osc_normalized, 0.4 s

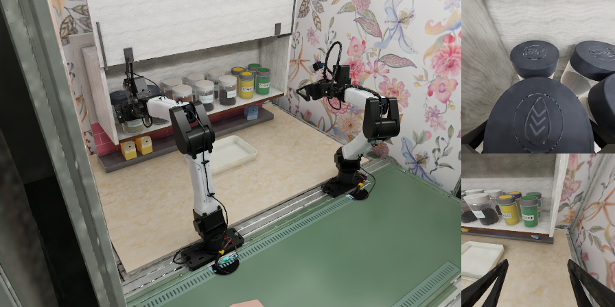R 327 -364 277, 96 13 -26, 13 -99 -1, 85. L 539 330 271, 89 -1 -46, -1 -100 0, 91. Camera -668 694 866, 69 -47 -54, -56 -83 0

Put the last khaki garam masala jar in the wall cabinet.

[0.000, 0.000, 0.000, 0.000, 0.000, 0.000, -0.86, -0.349, 0.009, 0.040, 0.009, -0.011, -0.009, -1.00]
